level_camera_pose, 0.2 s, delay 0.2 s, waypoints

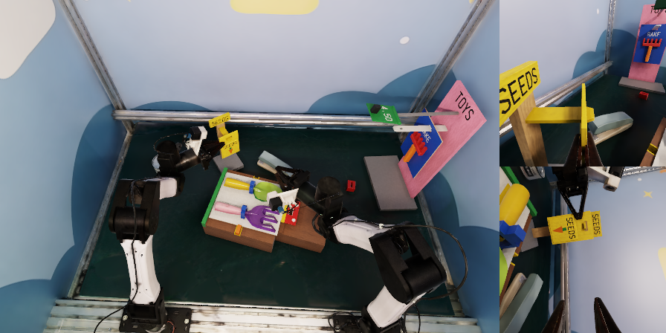R 83 774 501, -69 8 72, 6 -98 17, 25. L -108 785 624, 87 -2 50, 50 -2 -87, 6. Camera 963, -1 83 56, 100 1 0
R521693375431508572506402517025 L473696406587498550550498413006

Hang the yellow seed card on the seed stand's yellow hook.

R521694375431508572506402517026 L471697409586499550550497414001
